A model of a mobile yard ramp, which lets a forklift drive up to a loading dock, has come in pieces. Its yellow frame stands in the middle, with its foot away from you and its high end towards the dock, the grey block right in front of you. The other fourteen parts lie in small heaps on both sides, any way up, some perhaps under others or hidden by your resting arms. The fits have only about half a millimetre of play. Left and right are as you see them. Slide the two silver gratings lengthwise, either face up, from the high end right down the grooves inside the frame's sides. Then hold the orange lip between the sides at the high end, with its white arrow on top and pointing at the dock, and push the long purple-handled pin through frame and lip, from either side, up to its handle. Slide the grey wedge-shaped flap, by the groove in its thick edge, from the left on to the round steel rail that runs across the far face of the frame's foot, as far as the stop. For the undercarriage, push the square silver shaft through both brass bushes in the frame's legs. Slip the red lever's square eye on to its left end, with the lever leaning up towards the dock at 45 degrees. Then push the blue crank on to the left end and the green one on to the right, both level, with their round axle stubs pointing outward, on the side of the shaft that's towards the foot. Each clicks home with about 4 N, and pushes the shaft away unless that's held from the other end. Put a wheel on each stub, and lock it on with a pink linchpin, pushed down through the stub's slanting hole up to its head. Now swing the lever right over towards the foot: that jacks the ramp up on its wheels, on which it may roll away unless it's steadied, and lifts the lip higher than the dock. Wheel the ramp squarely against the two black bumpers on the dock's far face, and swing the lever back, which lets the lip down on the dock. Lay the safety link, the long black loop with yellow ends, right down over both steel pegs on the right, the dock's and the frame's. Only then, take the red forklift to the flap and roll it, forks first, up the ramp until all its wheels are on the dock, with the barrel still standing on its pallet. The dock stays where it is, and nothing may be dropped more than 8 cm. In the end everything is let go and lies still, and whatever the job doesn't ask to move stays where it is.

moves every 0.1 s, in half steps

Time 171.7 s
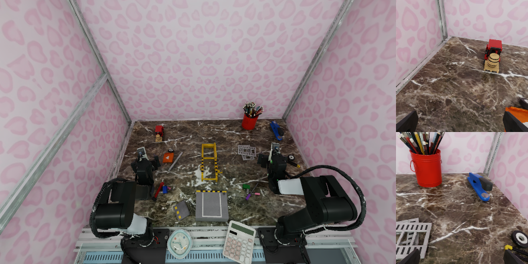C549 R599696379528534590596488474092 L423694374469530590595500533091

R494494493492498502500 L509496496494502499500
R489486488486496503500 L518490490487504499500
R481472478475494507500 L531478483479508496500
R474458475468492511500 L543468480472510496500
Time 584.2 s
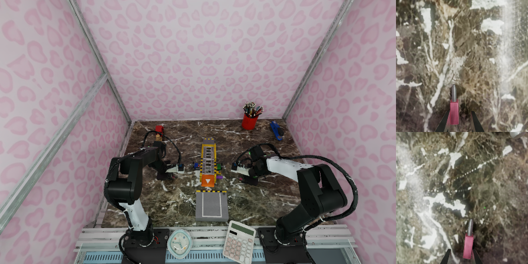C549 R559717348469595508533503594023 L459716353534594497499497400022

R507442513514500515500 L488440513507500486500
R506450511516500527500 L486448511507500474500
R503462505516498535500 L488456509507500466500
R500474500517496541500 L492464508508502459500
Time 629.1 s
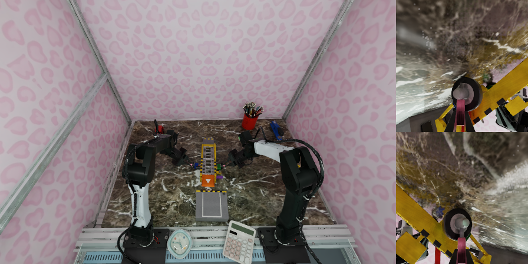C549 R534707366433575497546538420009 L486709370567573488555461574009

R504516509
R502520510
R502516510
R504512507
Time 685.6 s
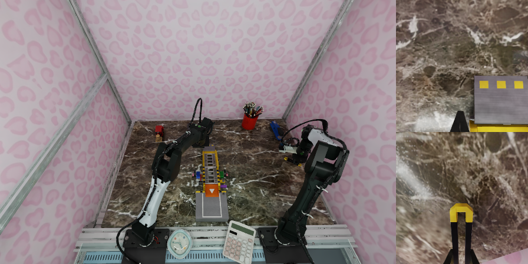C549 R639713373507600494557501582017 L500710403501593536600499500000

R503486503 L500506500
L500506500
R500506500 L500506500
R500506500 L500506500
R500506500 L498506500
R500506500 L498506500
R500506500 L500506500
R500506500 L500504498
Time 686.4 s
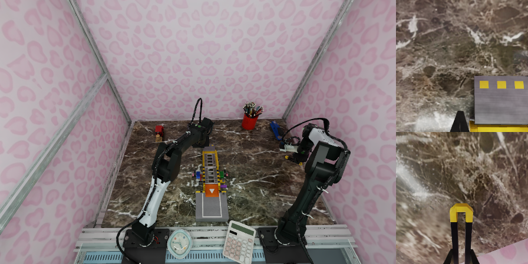C549 R639712373508600495557499582017 L500710403501593536600499500000

R500506500
R500506500
R500506500
R480502494500506502490 L495490497
R462498486500510502490 L489478496
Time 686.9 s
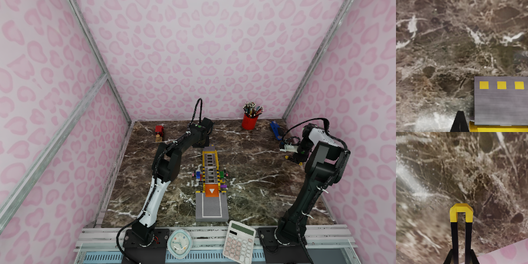C549 R639712373508600495558500582017 L500710404501593536600499500000

R435494475500516502490 L482462492
R415484467502520500490 L477444489
R425474475506522499490 L475438489
R427472477506524499490 L468424493
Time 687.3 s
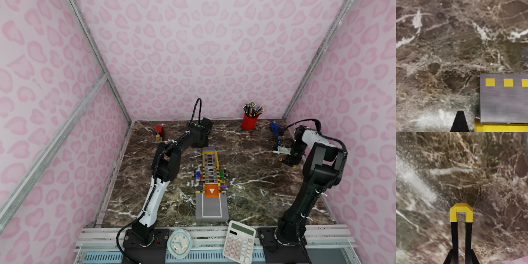C549 R627711368507600493563501578017 L498710402499594533600501500000

R429478475506528499490 L463410498506500499500
R417484465502530500490 L457402501510502498500
R437488475502524502490 L467414501510502498500
R437486475504524501490 L458424505512502497500
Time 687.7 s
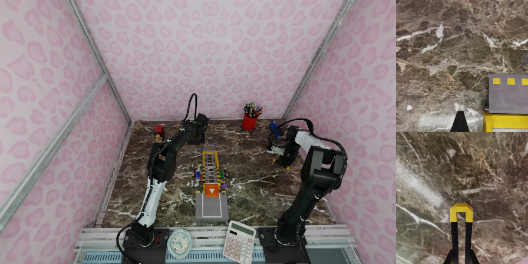C549 R616708365507600494570499571017 L493702404499593536600500501000

R432486470502528502490 L446438506512502499500
R417486459500530502490 L433444511513500501500
R406480461500530502490 L422440527520498500500
R409482456501532504490 L420436538526500498500
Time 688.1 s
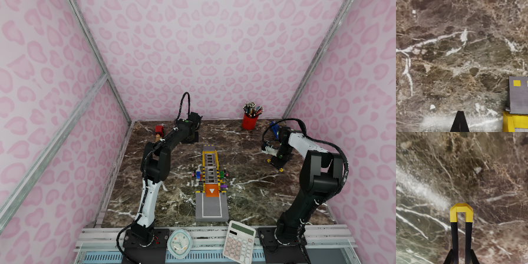C549 R605705361508600494578498563017 L482701405497593537600502503000

R412484454499534504490 L419436542530500498500
R439490462499528504490 L446440534526502498500
R437490463498528502490 L449440538528502498500
R432492460498528502490 L443440539528504498500
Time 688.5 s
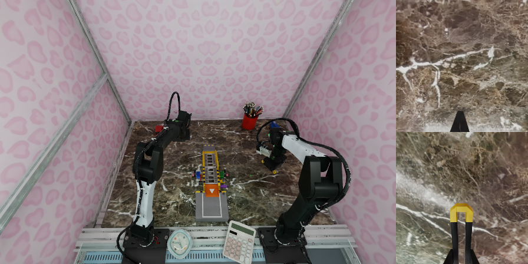C549 R594703357507600494584497554017 L471699409496590544600502505000

R418488452497530503490 L429440542530502498500
R436490461497524505490 L446440536526502498500
R440490460497526505490 L441436539528502498540
R435492457497528503490 L441434539530504498540
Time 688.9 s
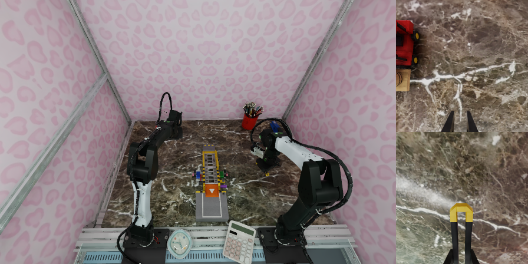C549 R584701354506600494589498546017 L460698414495586550600502507026

R422490451497530503490 L433436541533504499540
R436492461497524503490 L450436535528504498524
R440492460497528503490 L445434539531502499516
R437490456497530503490 L445432541531502499505
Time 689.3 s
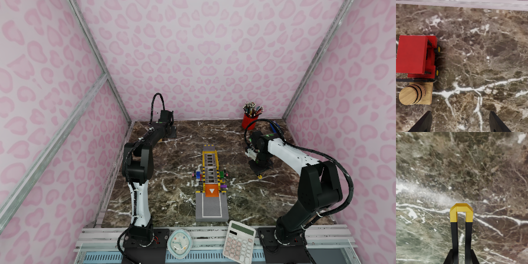C549 R573699349505600493593498537017 L449697418494582556600502509061

R422488451497532503490 L434432543533502499500
R440490460498526502490 L450434535529504500500
R443488463497528503490 L454440533527504500500
R439486464498530502490 L462446533525504501500
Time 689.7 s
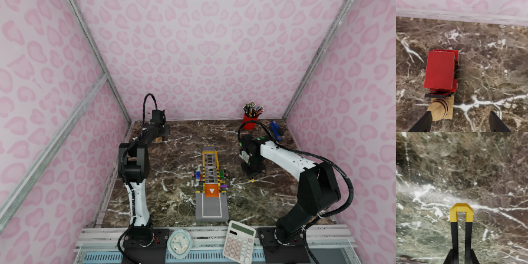C549 R563698344505600492596498528017 L439696422492578562599501511061

R424482461498532502490 L461448535525504501500
R439482472501524504490 L475452528522504499500
R440482476501528504490 L477464527518504500500
R437482473500530502490 L481476527516504501500
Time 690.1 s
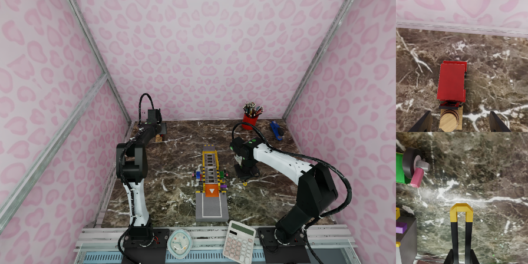C549 R552696340503600492598498518017 L435693425493575566599501510061

R421480466500532502490 L483486526515504501500
R412484464498532502490 L485498526512504499500
R423494466496534501490 L487506523510504500500
R434500471494532499490 L493508522508504500500
